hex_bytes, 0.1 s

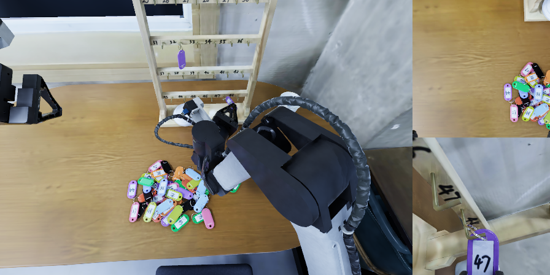R 77 444 401, 43 1 90, 31 -94 -14, 21. L -274 238 209, 0 89 46, 100 0 2, 93. Camera 548, 1 83 56, 100 -1 0

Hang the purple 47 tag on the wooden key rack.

7F57E77FF800800800D38800800800800800800000
